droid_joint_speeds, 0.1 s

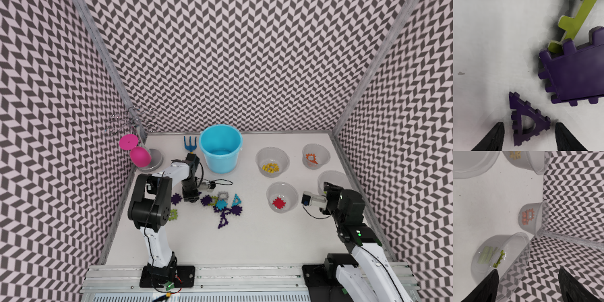R joints -2 37 22 -13 3 -89, 276 -319 157, 87 -8 -49, 48 -3 87, 63. L joints -10 109 68 -48 -1 70, 330 245 14, 1 0 -100, -99 -17 -1, 54. Camera -103 74 892, 63 1 -78, 0 -100 -1

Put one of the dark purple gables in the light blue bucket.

[0.00, 0.00, 0.00, 0.00, 0.00, 0.00, 0.32, 0.00, 0.00, 0.00, 0.00, 0.00, 0.00, 0.42]
